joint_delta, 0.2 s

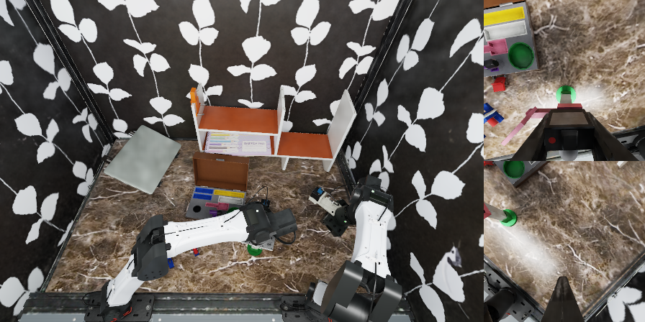R joints -27 72 62 -72 -24 -71, 228 -343 153, 29 30 -91, 71 -70 0, 0. L joints -73 128 117 -70 -18 -56, 192 -127 108, 33 -6 -94, -25 -97 -3, 50. Camera -131 -64 882, 65 -1 -76, 0 -100 2

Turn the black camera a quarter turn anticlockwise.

L500500500500499500463
